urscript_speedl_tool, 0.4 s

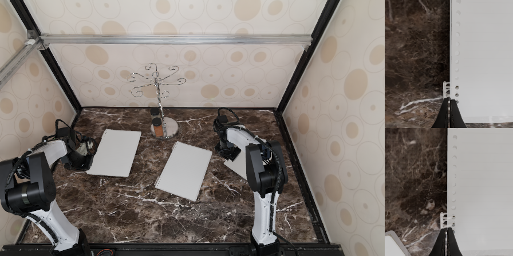R 178 851 531, 17 98 13, 75 -4 -66, 5. L -458 855 473, 2 98 20, 100 0 -7, 5. Camera 886, 1 77 64, 100 -1 0

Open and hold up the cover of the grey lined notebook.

speedl(in_tool([-0.015, -0.009, 0.048, 0.03, 0.00, -0.08]), a=5) # right
rq_move(255) # right
speedl(in_tool([-0.006, -0.001, 0.027, 0.01, 0.01, 0.00]), a=5) # left
rq_move(255) # left
